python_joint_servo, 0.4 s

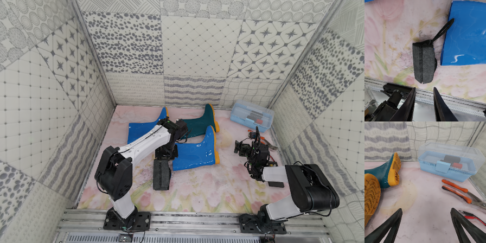R joints 5 88 22 43 6 3, 389 -294 95, 91 -4 -41, -4 -100 1, 92. L joints -36 98 83 -81 -7 -44, 240 157 151, -2 14 -99, 12 -98 -14, 33. Camera -114 93 874, 64 -2 -77, 2 -100 4
right.servo_j([0.081, 1.540, 0.388, 0.752, 0.104, 0.046])
right.gripper.move(0.092)
left.servo_j([-0.634, 1.710, 1.450, -1.412, -0.115, -0.767])
left.gripper.move(0.033)

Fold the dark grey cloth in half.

left.servo_j([-0.630, 1.683, 1.448, -1.391, -0.065, -0.730])
left.gripper.move(0.034)
